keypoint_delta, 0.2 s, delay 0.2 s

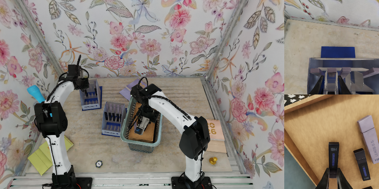R 24 718 393, 1 100 1, -90 0 44, 12. L -404 753 701, -8 78 63, 99 -1 15, 22. Camera 884, -1 78 63, 100 1 0

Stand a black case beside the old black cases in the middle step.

R506448494471501522482494519 L511459483512497501520499509
